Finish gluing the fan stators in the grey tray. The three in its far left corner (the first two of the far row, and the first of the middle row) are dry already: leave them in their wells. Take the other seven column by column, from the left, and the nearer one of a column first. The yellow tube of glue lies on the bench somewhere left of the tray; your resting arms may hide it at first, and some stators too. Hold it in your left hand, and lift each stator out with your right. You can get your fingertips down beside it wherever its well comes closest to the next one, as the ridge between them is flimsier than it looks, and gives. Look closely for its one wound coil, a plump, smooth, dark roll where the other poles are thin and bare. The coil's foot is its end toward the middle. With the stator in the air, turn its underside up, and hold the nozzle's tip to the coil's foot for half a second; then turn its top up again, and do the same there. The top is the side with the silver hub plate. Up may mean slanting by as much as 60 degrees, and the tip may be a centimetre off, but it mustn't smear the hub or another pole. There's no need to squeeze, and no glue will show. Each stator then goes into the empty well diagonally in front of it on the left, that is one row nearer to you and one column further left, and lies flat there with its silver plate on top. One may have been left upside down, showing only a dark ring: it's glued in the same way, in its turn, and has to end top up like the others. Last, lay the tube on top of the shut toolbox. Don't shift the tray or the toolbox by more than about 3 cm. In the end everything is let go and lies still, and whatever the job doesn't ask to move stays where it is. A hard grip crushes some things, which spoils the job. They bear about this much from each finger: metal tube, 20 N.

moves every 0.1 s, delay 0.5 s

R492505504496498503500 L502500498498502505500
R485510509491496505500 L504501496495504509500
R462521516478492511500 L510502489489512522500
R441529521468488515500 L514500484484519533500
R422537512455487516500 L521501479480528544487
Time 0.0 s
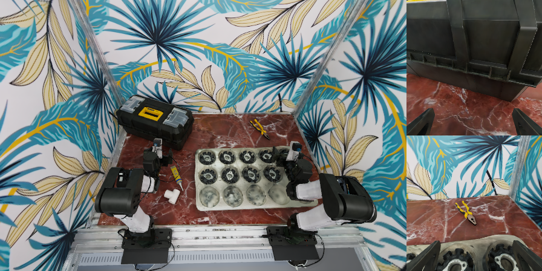C552 R604684378505513599600502495092 L448694381502533595600508495092

R415550498444488515500 L524507474475534550487
R415555473437492509500 L524517467471540553485
R419556453432494502500 L522523461469544555491
R429548430432497492500 L520522457470548554486
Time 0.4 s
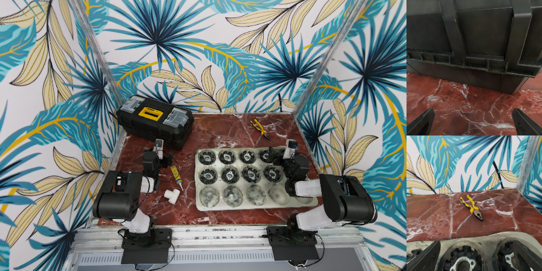C552 R594686383494526596600509504092 L449694378503539592597522488092

R439535417434499485500 L520518455471551552491
R456519408440501477500 L518513454472555549491
R471508404445502472500 L515510453473557547495
R493502417457503472500 L513512452472560545500
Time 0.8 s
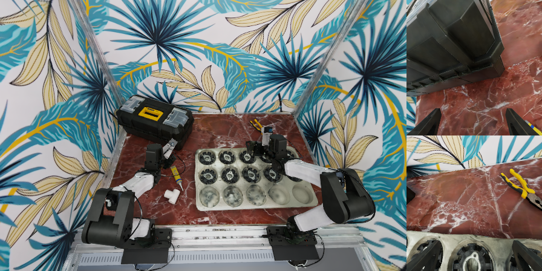C552 R566691387475559577596524514092 L456691375508556583573553457074

R508499431467504474500 L511514449471562543500
R520501453478505480500 L508517452472557536500
R521501471486504486500 L504518456475551530500
R518502483492503490500 L498523464480536522500
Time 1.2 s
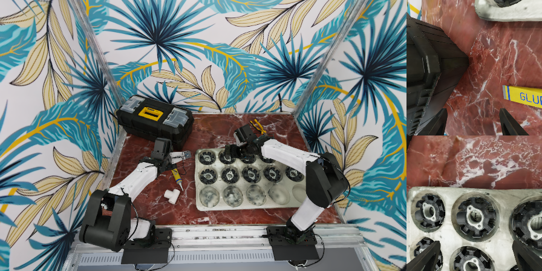C552 R537697367479594526598519510092 L466692366511580559504559419059

R512501489495502493500 L496526472485524515500
R509501493497501494500 L494521481490514509500
R508501494497501495500 L495519485493508506500
R506500496498500496500 L495513488495505504500
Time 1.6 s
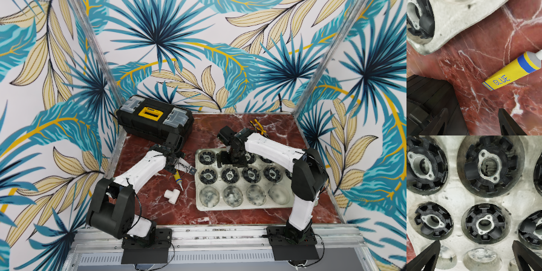C552 R535696353495600503600505506092 L472696357506594534442531425059

R503500497 L497508490496503503500
L497506491496502502500
L497505490495501502500
L497506490495501503500
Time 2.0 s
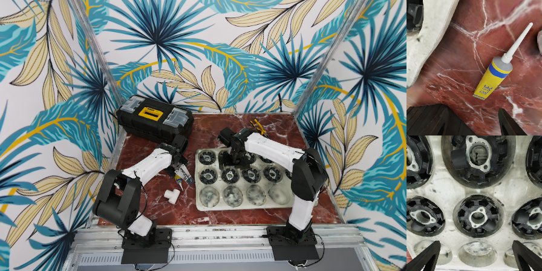C552 R538696351499600500600501504092 L472701352502597525426518435059

L497506489495501503500
L496505489495501503500
L496504490496501502500
L497502493497500501500
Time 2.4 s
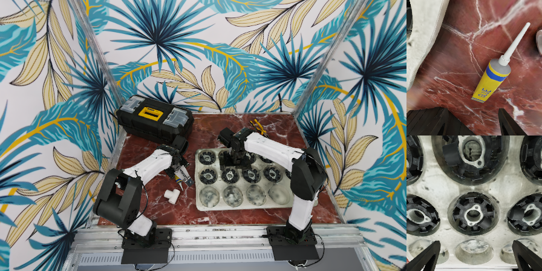C552 R539696351502600499600498504092 L472702353502597525425518436059

L498501496
hold
hold
hold
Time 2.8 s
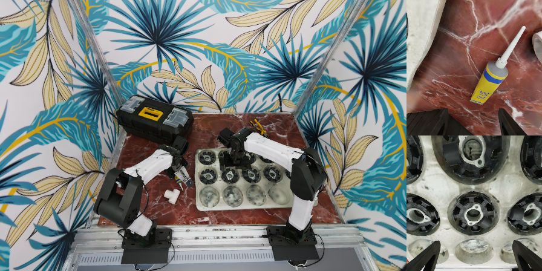C552 R539696350502600499600498505092 L472703351501597523425516436059

hold
R498509501 L501503499499500500500
R497517502 L501507498497501501500
R497527502 L501517493494502503494
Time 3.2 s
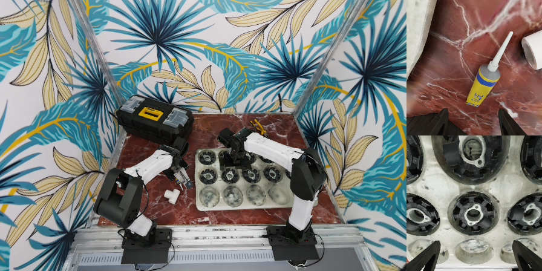C552 R539696350502600499600498505092 L471704350500598521424514436059

R499533500 L501525490491503504494
R500529499 L501527488490503505494
R500521500 L501526488491503504500
R499512501 L502518492494502503500
R500507500 L502510496497502501500
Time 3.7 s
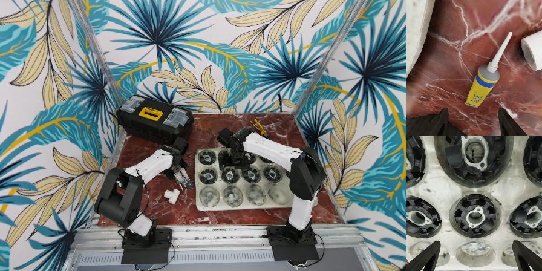C552 R538698351501600500600499505092 L471705349499598519424512436058

R501506498 L502504500
R503506497 L502502501
R503506496 L502502501
R504506496 L502502501
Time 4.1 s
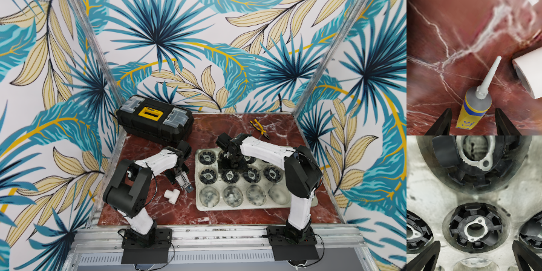C552 R538705351502600499600498505092 L471713346495599509422501437051

R503504496 L502501501
R502502498 L502501501
L502501501
hold
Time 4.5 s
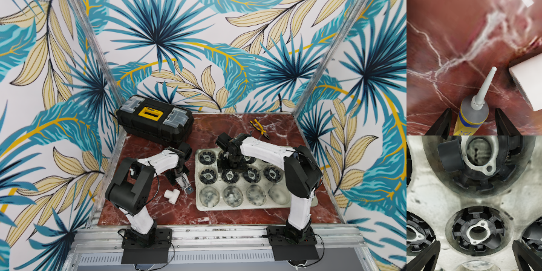C552 R537706352501600500600499505092 L471714345494600507422499438051

hold
hold
hold
hold
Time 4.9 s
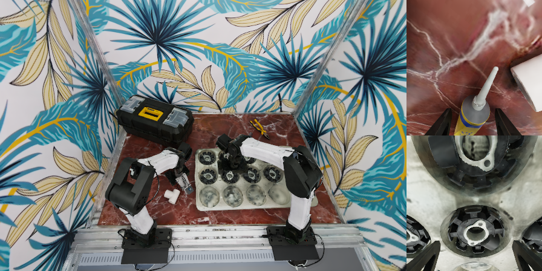C552 R538707351502600499600498505092 L471715345494600507422500438051

L501500499500500500495
L501500500500500500495
L500500500500499500495
L500500500500499500495
L500500500500499500495
L500500500500499500495
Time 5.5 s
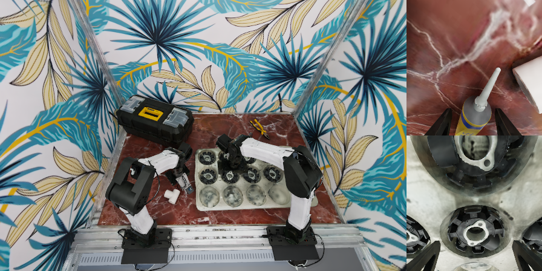C552 R538707351502600499600498505092 L472715345494600507421500438050

L500500500500499500495
L500500500500499500495
L499500500500499500495
L500500500500500500495
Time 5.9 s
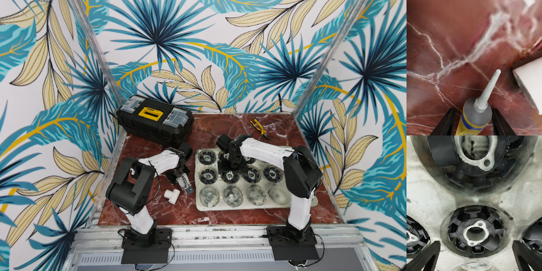C552 R538707351502600499600498505092 L472715345494600507421500438042

L500500500500500500495
L500500500500500500495
L500500500500500500495
L500500500500500500495
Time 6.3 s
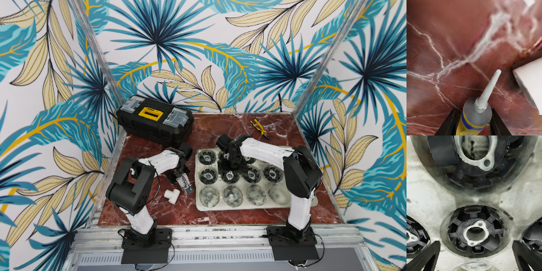C552 R538707351502600499600498505092 L472715345494600507421500438035

L500500500500500500495
L500500500500500500495
L500494500500500500495
L500489500500500500508
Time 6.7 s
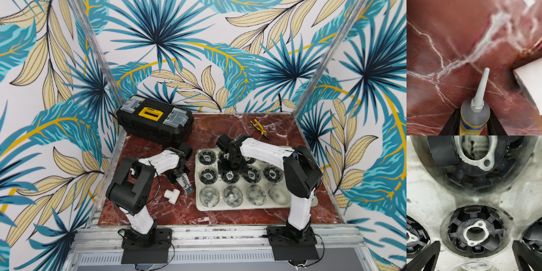C552 R538707351502600499600498505092 L472715345494600507422500438029

L498484502500492500500
L497479505500485500500
L495480512501468500500
L493485515501454500500
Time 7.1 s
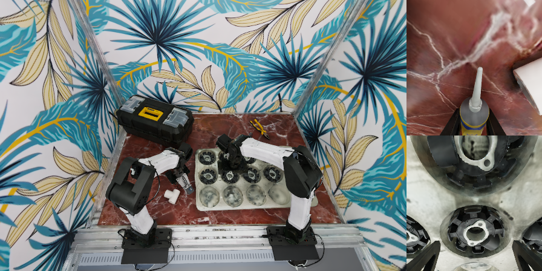C552 R538707351502600499600498505092 L472715345494600507422500438029

L489491516500443500500
L486496516499436501500
L487497516500434501500
L488495517500434501500
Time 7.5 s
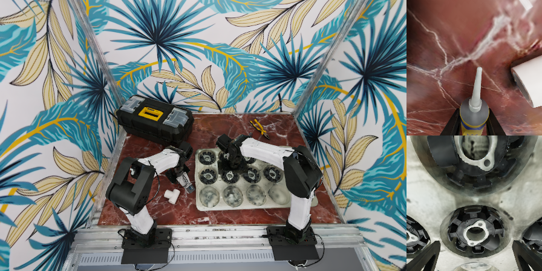C552 R538707351502600499600498505092 L472713345494600506426499432029

L490498514501444501500
L492500510500454501500
L495506505500470500500
L497510503500482500500
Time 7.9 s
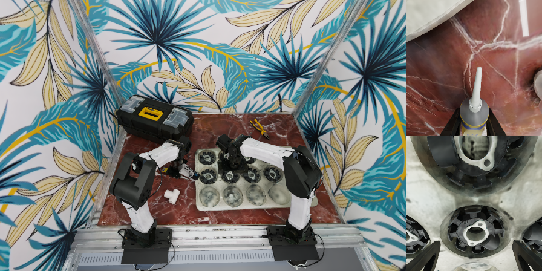C552 R538707351502600499600498505092 L470711351492600502469500405029

L498508504501490500500
L498505505502494500500
L497503504502497500514
L497501504
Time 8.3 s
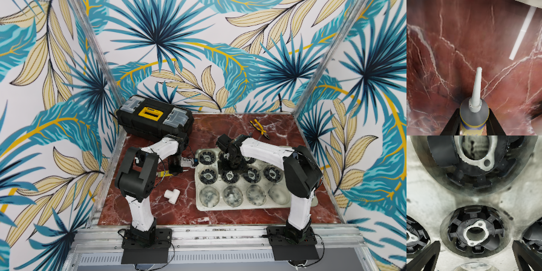C552 R538707351502600499600498505092 L467713354490599497524499403029

L497501503501498500519
L497500503501498500511
L497500503501499500506
L497500503
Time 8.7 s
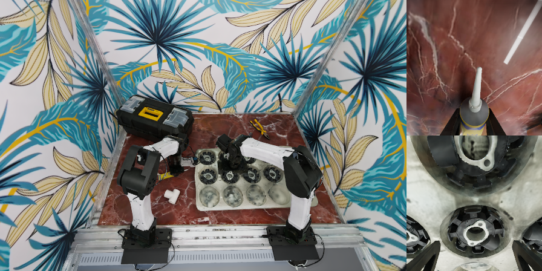C552 R538707351502600499600498505092 L467715354490599496531499405033

L498491502
L499482501
L499475500503501492500
L498469501505501485500
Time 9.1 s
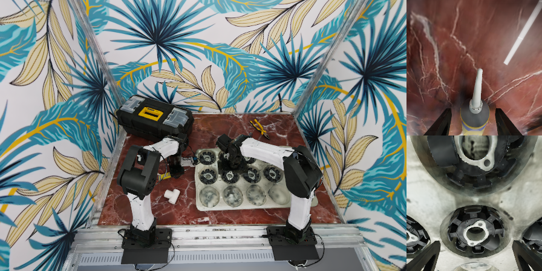C552 R538707351502600499600498505092 L467715355491599496532500405052

L497471502511502471500
L498479500514503461500
L502487500516506453500
L508487506520508448500
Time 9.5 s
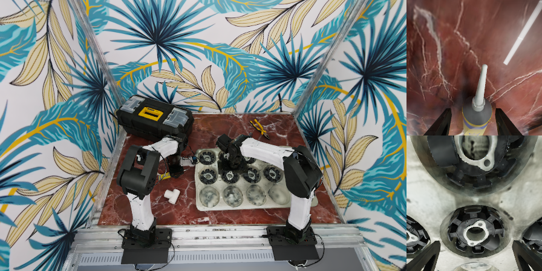C552 R538707351502600499600498505092 L466714355491600496533499406052

L512483511524510446500
L514479513528510445500
L514476513529509447500
L513479510527509449500
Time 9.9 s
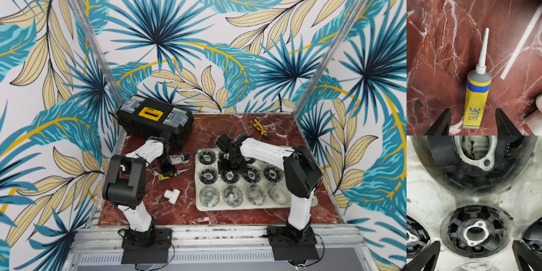C552 R538707351502600499600498505092 L461709353516599503538497408052

L512484507523508460500
L511487506520506471500
L510486506516505483500
L508488505512503489500
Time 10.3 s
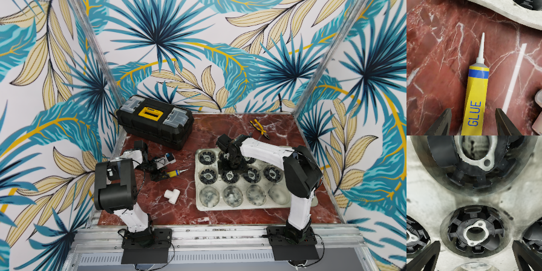C552 R538707351502600499600498505092 L458709353564574520537493407052

L505490504509502493500
L504492503506501495500
L503493502504501496500
L503493501503501496500
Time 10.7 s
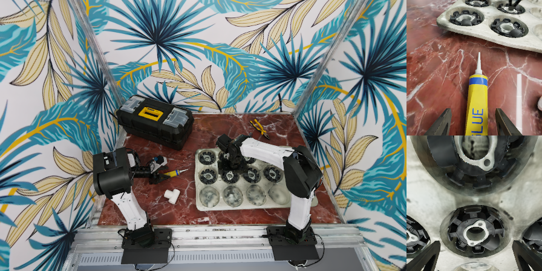C552 R538707351502600499600498505092 L460710354584548525531495405052

L503493501503501496500
L503494501502500496500
L502495501502500497500
L501496500
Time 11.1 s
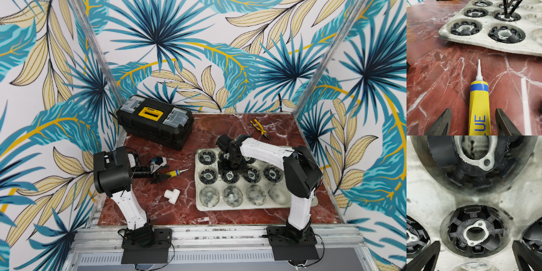C552 R538707351502600499600498505092 L461709355586544526530499404052

L501498500
hold
hold
hold
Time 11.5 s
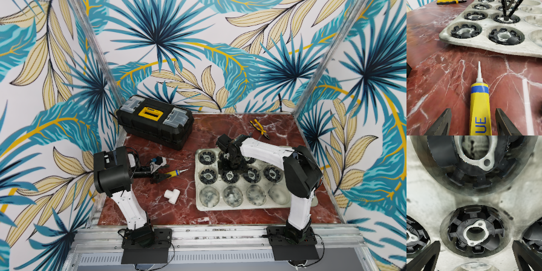C552 R538707351502600499600498505092 L461708355587542527529501404052

hold
R500507501 L498504498498500503500
R500513502 L496508496497501506500
R499519502 L491517492495501512500
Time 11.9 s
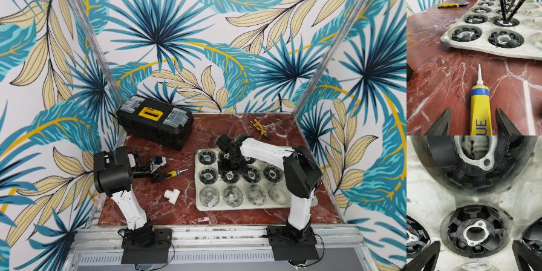C552 R538707351502600499600498505092 L461707355587540527529502404052

R497523503 L487526488493502519500
R496520504 L487526488493502518500
R496516504 L489522490494502516500
R497513504 L491514494497501512500
R498512502 L494509496498501509500
R499512501 L495506497499500507500
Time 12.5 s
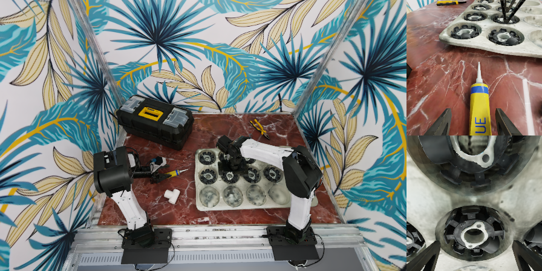C552 R538709350502600499600498505092 L461709354586544526529501404052

R499510500 L495504499500500506500
R500506500 L496503500500500505500
L496502501500500505500
L496501502501500504500
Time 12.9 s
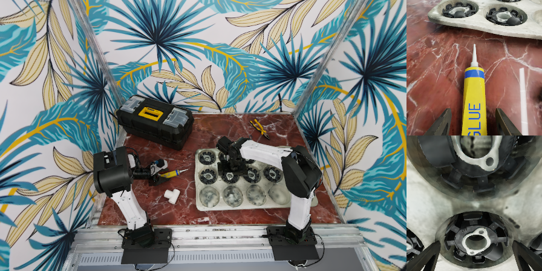C552 R538711351500600500600500505092 L459714352581554522527499404052

L497501501500500503500
L498501501
hold
hold
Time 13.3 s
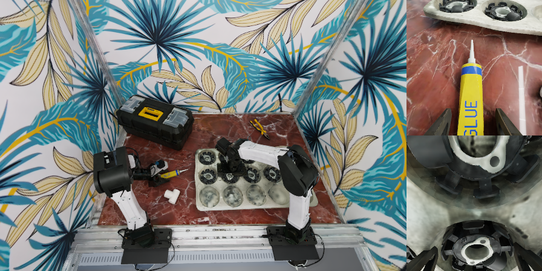C552 R538714351501600499600499505092 L458715351580556522527498404052

L499501501500500501495
L499501501500500501495
L499501501500500501495
L500501500499500500495
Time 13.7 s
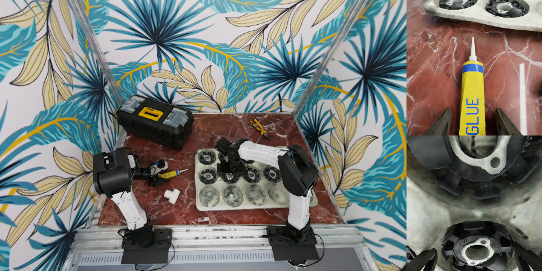C552 R538714351501600500600499505092 L458715351579557522527499404052

L500500500499500500495
L500500500499500500495
L500500499499500500495
L501500499499500500495
L501500498499500500495
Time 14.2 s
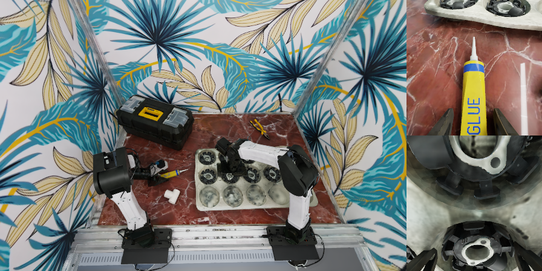C552 R538714351501600500600499505092 L458715352579558522527500404045

L501500498499500499495
L501500498499500499495
L501500498499500499495
L501500498499500499495
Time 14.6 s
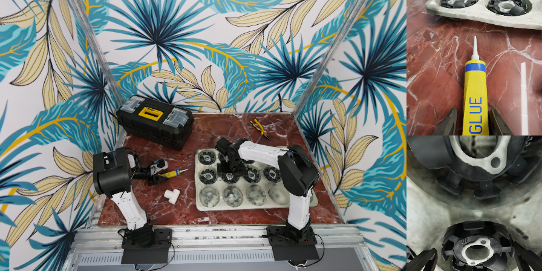C552 R538714351501600500600499505092 L457715352578558523527501404038

L501500498500500499495
L501501499500500499495
L501501499500500499495
L501500499500500499495
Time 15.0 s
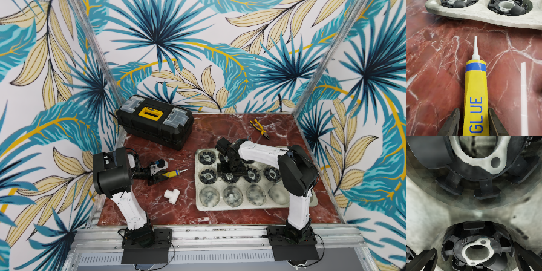C552 R538714351501600500600499505092 L457715352578558523527500404032

R500500500500500500473 L501493499500500499495
R500500500500500500473 L501486499500500500508
R500488500500500500485 L501465499
R500476500500500500485 L501444502
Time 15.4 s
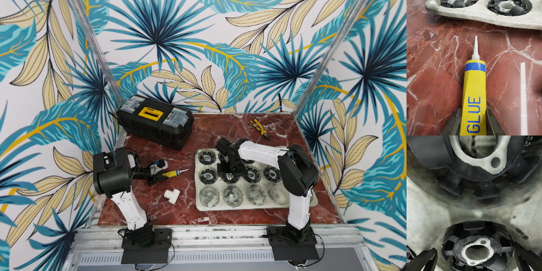C552 R538714351501600499600499505092 L457715352578558522527500404028

R499453501501500501485 L506428507502501502500
R496431504503501503490 L512422508500502503500
R490430511512505514490 L525425505496502506500
R488437514520508522490 L538430501493503509500
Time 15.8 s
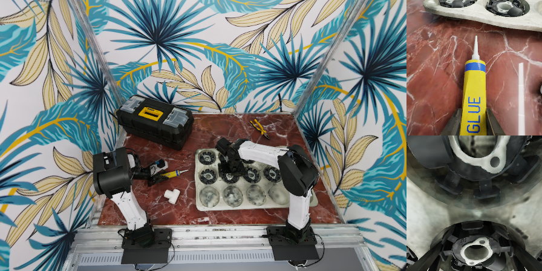C552 R538714351502600499600499505082 L458714351578559521527498404028

R485443516529513535490 L546430497494500511500
R478444524537516546490 L547428496496497511500
R474431530543517556490 L546425492499493509500
R468412537548516563490 L546421491501490507500
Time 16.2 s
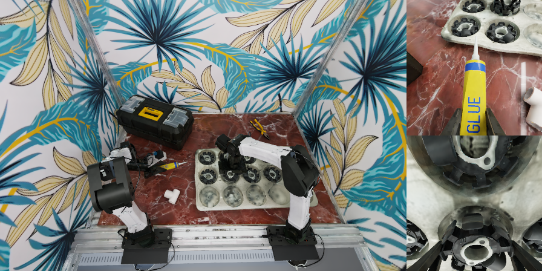C552 R538705351502600498600498505082 L458694354576561523526503404028

R470391534552512568490 L545418484503487503500
R476376527554509571490 L543415480505486500500
R489365511555504572490 L539412474506485494500
R501353496558501573490 L536410470506484490500
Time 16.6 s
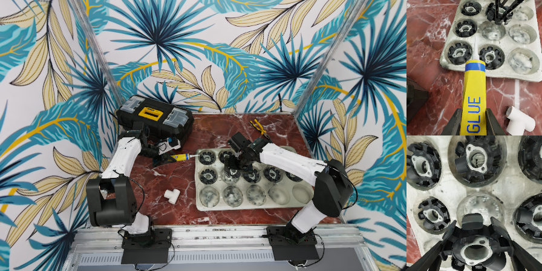C552 R539694350478595520597523497082 L474672354569570517520503402028

R516346474562497575490 L529414469506484486500
R530338454567494576490 L523418468505485484500
R538345441566492572490 L513437478504486486500
R546352431565490568490 L508452488504489488500
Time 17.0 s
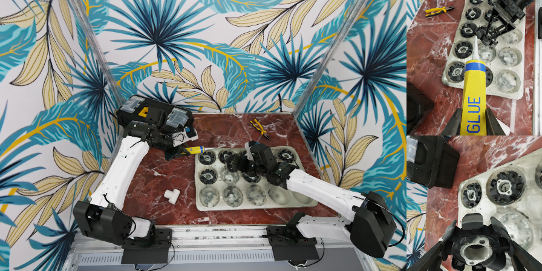C552 R536678353440556557570571504082 L492644345565573522525508403028

R545368433558491558490 L503470499503491491500
R542384437551492549490 L503478505504494493500
R537400444543493540490 L503480506506496494500
R530416453535494531490 L504479505507498494500
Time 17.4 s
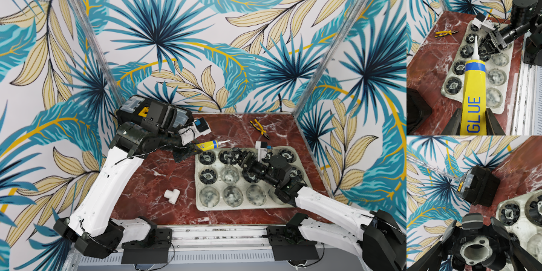C552 R537661352428510568538589527082 L501622333570565531534508406028

R523431464527496523490 L505478505508499494500
R517446473520497516490 L505478505509500493500
R514458478516498513490 L505479505508500494500
R511465482513499511490 L505483505507500495500
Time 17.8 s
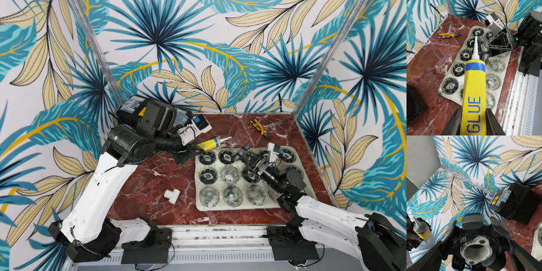C552 R543645344429469563508585552082 L500620331569565533541503409028

R510468484512499510490 L504487504506500496500
R510472486511499508490 L503492503504500497500
R509476488509500507490 L501497502
R506480491507500505490
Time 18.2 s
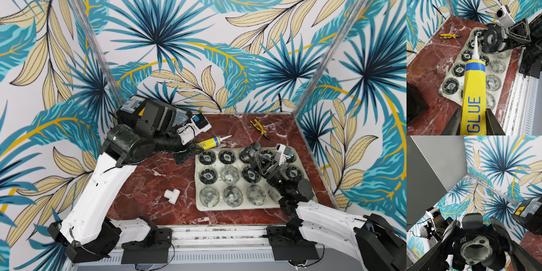C552 R546635339432453556497578562082 L501618331569563535542505409028

R504487495505500504490 L500503500
R502492499502500502490 L500504500
R500496501 L500505500
R498499502 L499504500
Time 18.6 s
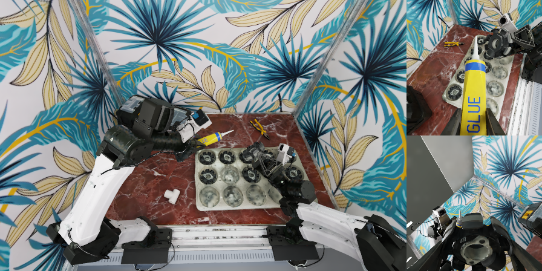C552 R547630337434446552493574567082 L502614332572558539542508410028

R498501502 L500504500
R499503502 L499502500
R499504502 L499502500
R499504502
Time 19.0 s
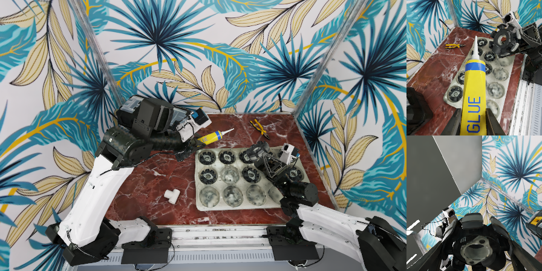C552 R549626335436441550490570570082 L502613332572557539542508410028

R498503502
R499503501
R499502501
hold
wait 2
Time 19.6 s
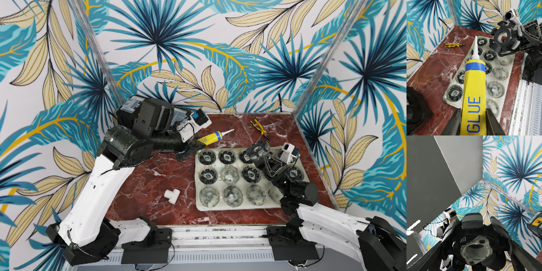C552 R549626335436441550490570570082 L502614333572558539542508410028

hold
L504507501498501502500
L508514504496502503500
L517529510493503506500
